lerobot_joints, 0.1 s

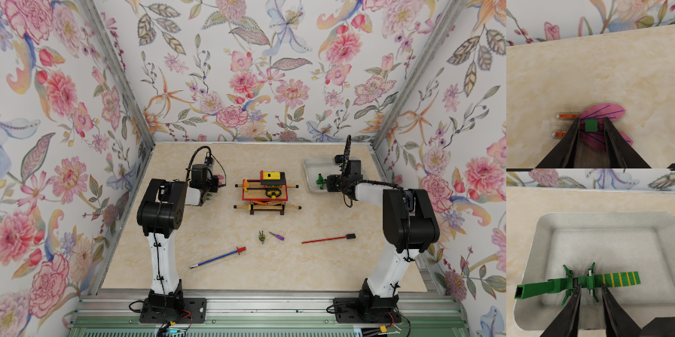R joints 2 109 60 3 -1 -2, 481 -289 51, 70 5 -71, 6 -100 0, 25. L joints -6 122 60 26 1 3, 520 241 19, 81 -12 -58, -17 -99 -4, 33. Camera -137 60 876, 64 -1 -77, 0 -100 1
{"right_j1.pos": 1.6, "right_j2.pos": 108.7, "right_j3.pos": 60.4, "right_j4.pos": 2.8, "right_j5.pos": -1.5, "right_j6.pos": -1.7, "right_grip.pos": 28, "left_j1.pos": -6.5, "left_j2.pos": 121.6, "left_j3.pos": 60.0, "left_j4.pos": 25.7, "left_j5.pos": 1.4, "left_j6.pos": 3.3, "left_grip.pos": 36}

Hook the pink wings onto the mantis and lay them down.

{"right_j1.pos": 1.6, "right_j2.pos": 108.8, "right_j3.pos": 61.1, "right_j4.pos": 2.9, "right_j5.pos": -1.4, "right_j6.pos": -1.0, "right_grip.pos": 27, "left_j1.pos": -6.6, "left_j2.pos": 121.6, "left_j3.pos": 60.1, "left_j4.pos": 25.9, "left_j5.pos": 1.7, "left_j6.pos": 3.6, "left_grip.pos": 35}
